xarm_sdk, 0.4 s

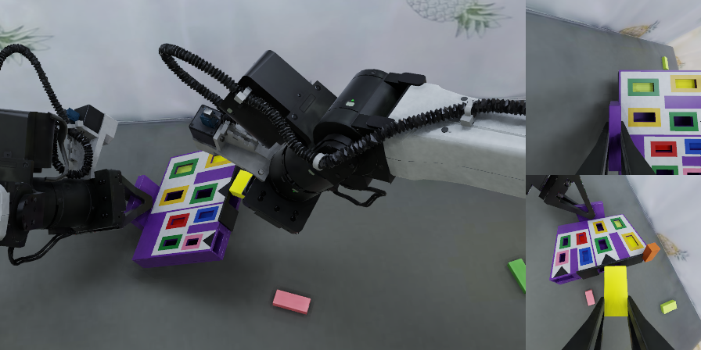R 262 -6 150, 39 24 -89, 83 -52 22, 28. L 319 153 58, 39 -65 -66, -29 -76 58, 12. Camera -183 35 808, 58 -4 -81, -7 -100 0
right.set_servo_cartesian([262.1, -5.6, 149.8, 166.1, -23.8, 63.5])
right.set_gripper_position(251)
left.set_servo_cartesian([319.1, 153.0, 57.9, 138.4, -28.9, 2.5])
left.set_gripper_position(108)

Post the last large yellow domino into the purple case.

right.set_servo_cartesian([260.2, -3.2, 127.5, 166.5, -20.6, 62.9])
right.set_gripper_position(0)
left.set_servo_cartesian([318.9, 153.0, 57.5, 138.4, -28.9, 2.4])
left.set_gripper_position(0)
